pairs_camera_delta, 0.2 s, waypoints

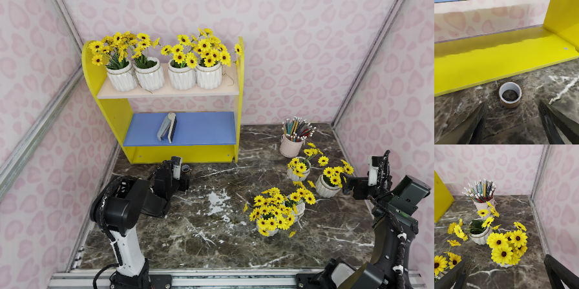R 477 105 767, -4 -43 90, 100 -3 3, 94. L -153 121 985, 26 -40 88, 96 20 -19, 67. Camera 881, -1 -64 -77

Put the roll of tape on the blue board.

R: rotation rx=+0.0 ry=-0.1 rz=+0.0 grip=+1 | L: position x=+3 y=-7 z=+20 rotation rx=-0.4 ry=-0.4 rz=-0.5 grip=-1
